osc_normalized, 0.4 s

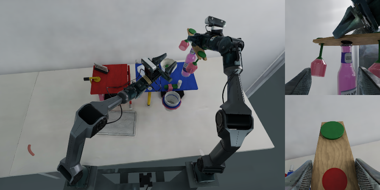R 495 -274 411, 82 19 -55, 4 -96 -28, 58. L 439 -148 344, 55 -76 34, -81 -58 1, 64. Camera -123 11 916, 54 -3 -84, -4 -100 1

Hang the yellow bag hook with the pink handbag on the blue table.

[0.000, 0.017, -0.010, -0.223, -0.007, 0.002, 0.08, 0.000, 0.000, 0.000, 0.000, 0.000, 0.000, -0.29]
